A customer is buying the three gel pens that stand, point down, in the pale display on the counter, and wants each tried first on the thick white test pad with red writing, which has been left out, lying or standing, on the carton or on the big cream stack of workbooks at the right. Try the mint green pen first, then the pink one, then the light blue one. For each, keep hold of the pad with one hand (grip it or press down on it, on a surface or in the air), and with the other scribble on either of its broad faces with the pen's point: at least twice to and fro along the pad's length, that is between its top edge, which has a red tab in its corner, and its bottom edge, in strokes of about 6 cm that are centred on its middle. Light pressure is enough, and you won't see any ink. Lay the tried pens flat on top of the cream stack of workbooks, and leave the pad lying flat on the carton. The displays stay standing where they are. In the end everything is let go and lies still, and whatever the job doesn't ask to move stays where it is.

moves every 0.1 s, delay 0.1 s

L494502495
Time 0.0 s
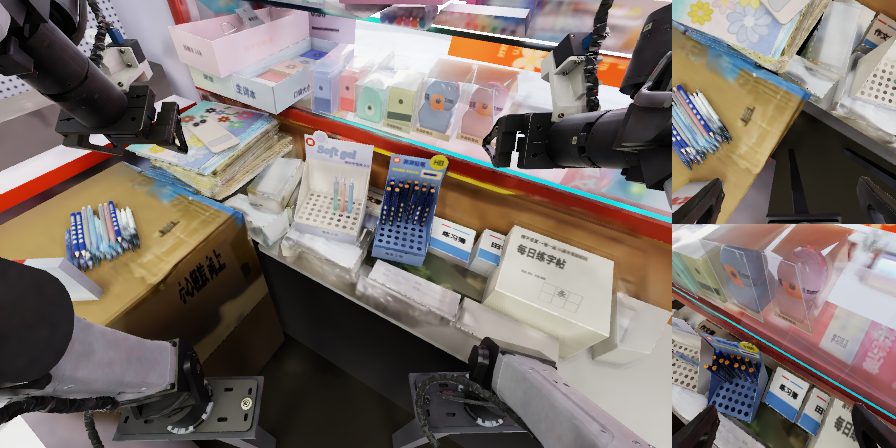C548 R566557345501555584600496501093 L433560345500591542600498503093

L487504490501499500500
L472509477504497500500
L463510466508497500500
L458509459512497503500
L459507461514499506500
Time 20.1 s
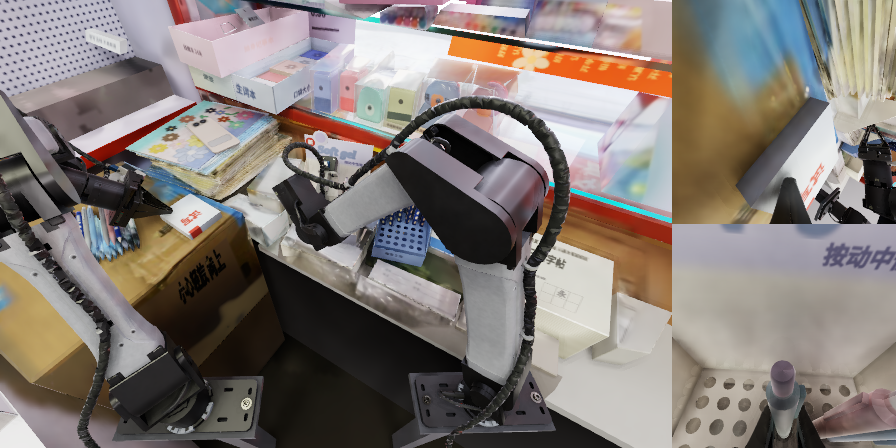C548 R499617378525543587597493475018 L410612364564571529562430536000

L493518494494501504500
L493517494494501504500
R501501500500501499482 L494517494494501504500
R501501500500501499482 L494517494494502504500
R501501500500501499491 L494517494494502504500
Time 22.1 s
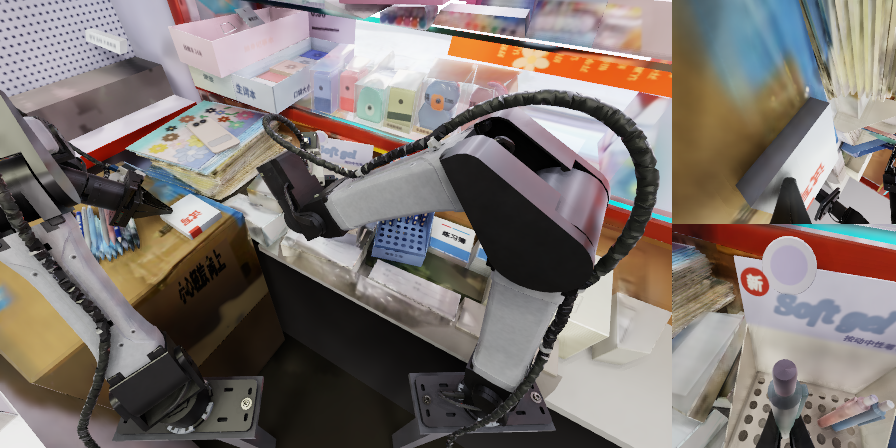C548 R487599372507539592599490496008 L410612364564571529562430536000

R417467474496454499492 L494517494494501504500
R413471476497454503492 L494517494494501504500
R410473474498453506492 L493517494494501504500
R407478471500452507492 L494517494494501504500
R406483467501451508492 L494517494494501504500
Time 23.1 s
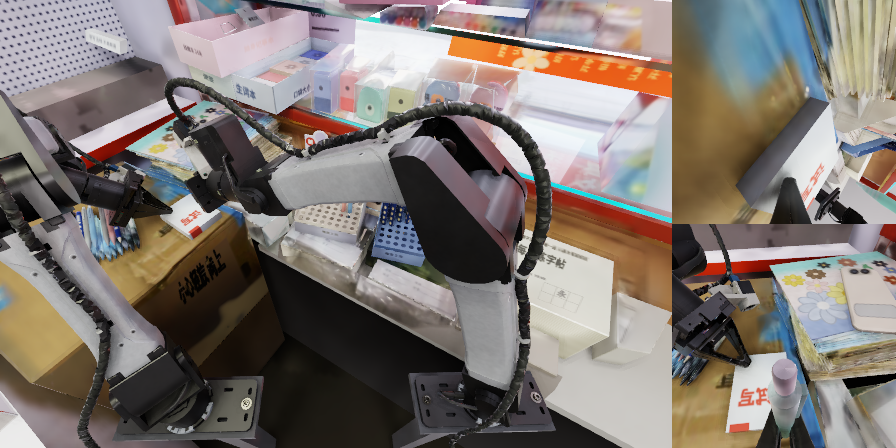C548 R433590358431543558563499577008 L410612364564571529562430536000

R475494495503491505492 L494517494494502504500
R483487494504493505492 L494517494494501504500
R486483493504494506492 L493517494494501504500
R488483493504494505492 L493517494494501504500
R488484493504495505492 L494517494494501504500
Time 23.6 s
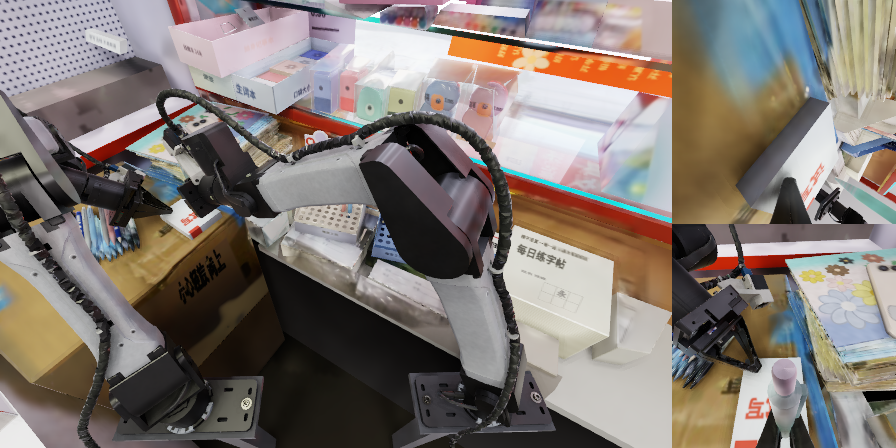C548 R428594359428543554559499581008 L410612364564571529562430536000

R489484493504495505492 L494517494494502504500
R489485493504495505492 L494517494494502504500
R490486494503496505492 L493517494494501504500
R493489496502497504492 L493517494494501504500
R496492499502498502492 L494517494494501504500
R499496500 L494517494494502504500
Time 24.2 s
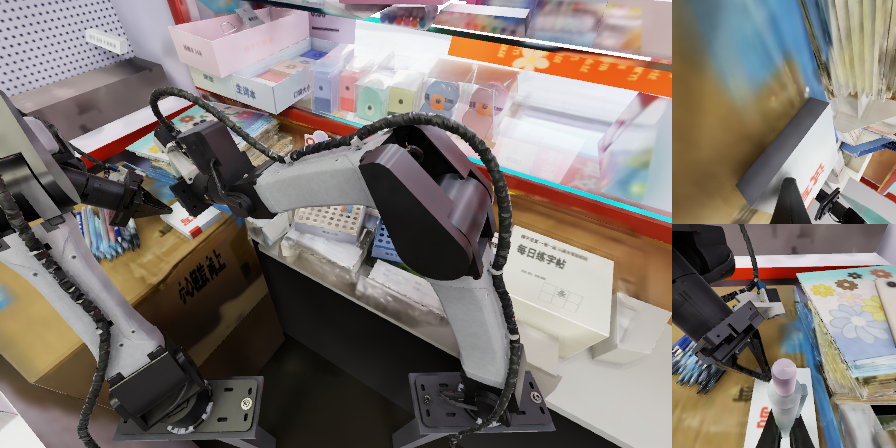C548 R425590357424539552556499583008 L410612364564571529562430536000

L494517494494502504500
L493517494494501504500
R502501501 L493517494494501504500
R502501501 L494517494494501504500
R501501501 L494517494494502504500
L494517494494502504500
L494518494494501504500
R501501501 L493517494494501504500
L493517494494501504500
L493518494494501504500
R502511498498500498492 L494517494494502504500
R503520496497500497492 L494517494494502504500
R503527496496500495492 L494517494494502504500
R504534497495500494492 L493517494494501504500
R506544495493500490492 L493517494494501504500
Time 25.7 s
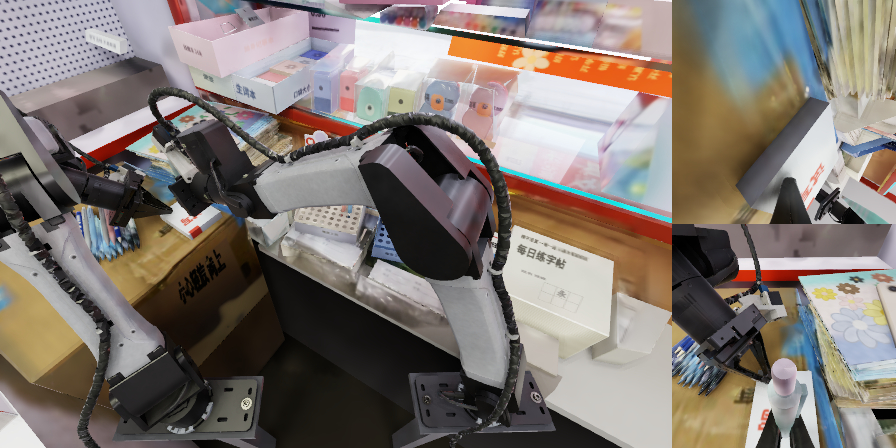C548 R425591357423539551555498583008 L410612364564571529562430536000

R510552493492500488492 L494518494494501504500
R500543500494500491492 L494517494494502504500
R489532508497501496492 L494517494494502504500
R477529516498501498492 L493518494494501504500
R471531520499501499492 L493517494494501504500
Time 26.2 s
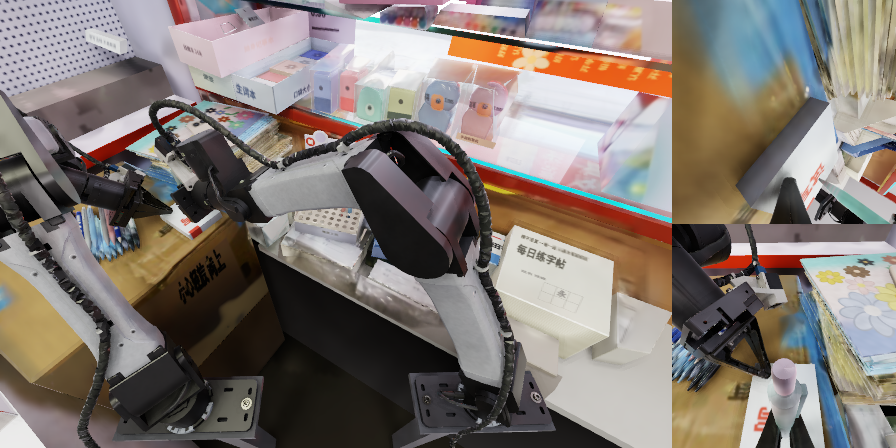C548 R422596358424542551555498583008 L410612364564571529562430536000

R474532518498501498492 L494517494494501504500
R478533515498501498492 L494517494494502504500
R501537500495500492492 L494517494494502504500
R520540487492500488492 L493517494494501504500
R536539476490500485492 L493517494494501504500
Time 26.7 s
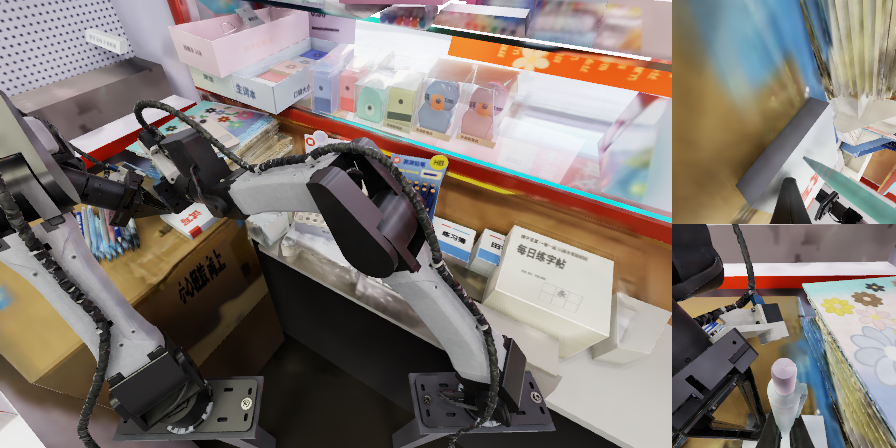C548 R412596365422534552555499583008 L410612364564571529562430536000

R547537469488500483492 L494517494494501504500
R547536469488500482492 L494517494494502504500
R543537471489500483492 L494518494494501504500
R520533488492500489492 L493517494494501504500
R499529501495501493492 L493517494494501504500
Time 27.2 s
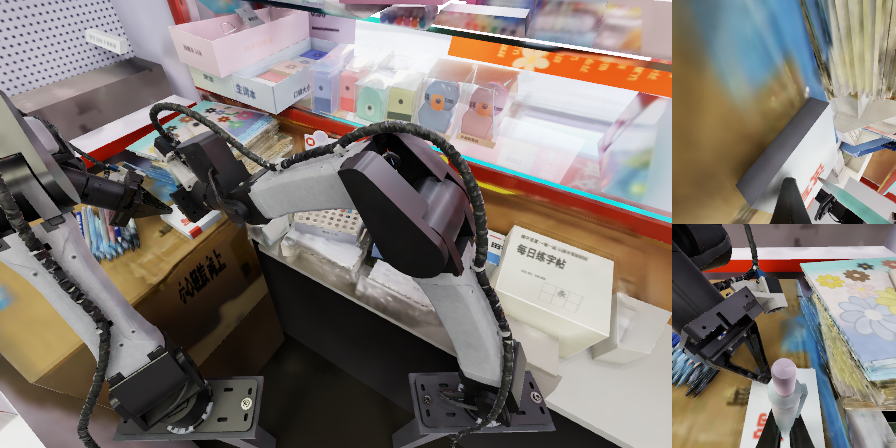C548 R423596358424541551555498583008 L410612364564571529562430536000

R482529513497501496492 L494517494494501504500
R472531519498501498492 L494517494494502504500
R474532518498501498492 L494517494494502504500
R479533515497500497492 L493517494494501504500
R501537500494500492492 L493517494494501504500
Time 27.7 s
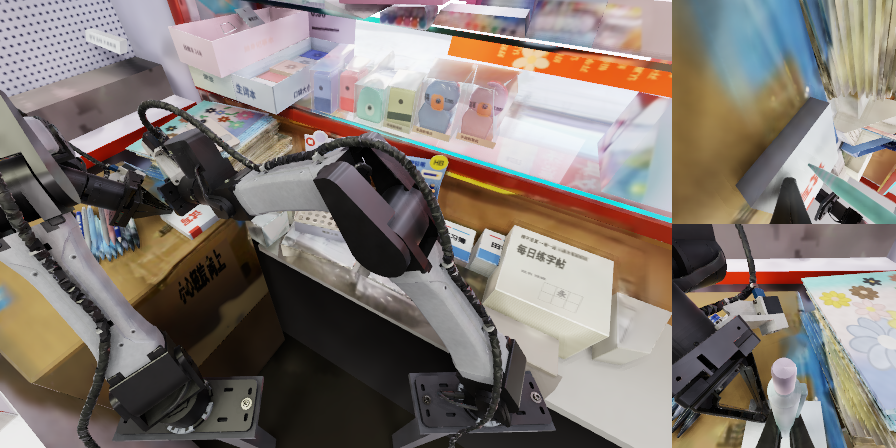C548 R414596364422536552555499583008 L410612364564571529562430536000

R520540486491500487492 L494517494494501504500
R537539474490500485492 L494517494494502504500
R547537468488500483492 L494517494494502504500
R547537469488500482492 L493517494494501504500
R543537472489500483492 L493517494494501504500
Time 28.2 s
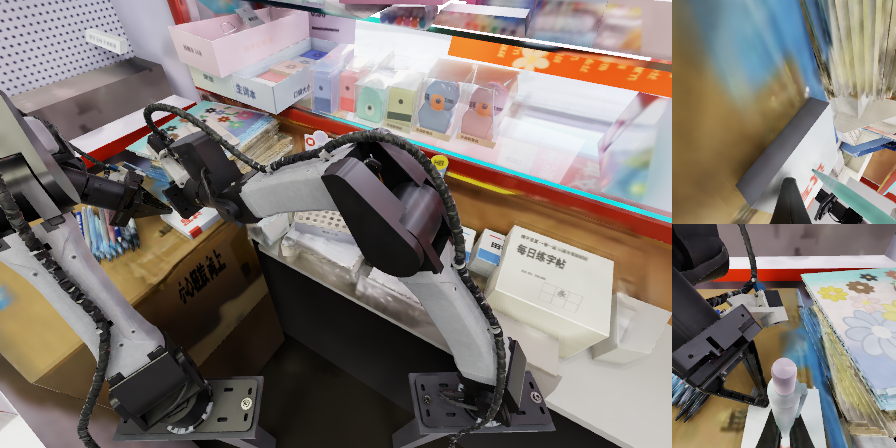C548 R419596360423538552555498583008 L410612364564571529562430536000

R520533488492500488492 L494517494494501504500
R500529501495501493492 L494517494494502504500
R482529512497501496492 L494517494494501504500
R472531519498501498492 L493517494494501504500
R474532518498501498492 L493517494494501504500
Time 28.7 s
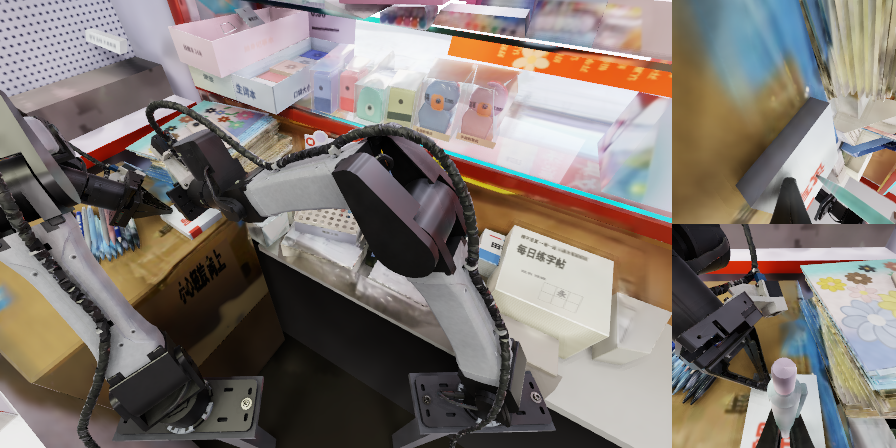C548 R419596360424539551555498583008 L410612364564571529562430536000

R479533515498500497492 L494517494494501504500
R490516508499500499492 L494517494494502504500
R496498503500500501492 L494517494494502504500
R509484494500500501492 L493517494494501504500
R517471488500500502492 L493517494494501504500
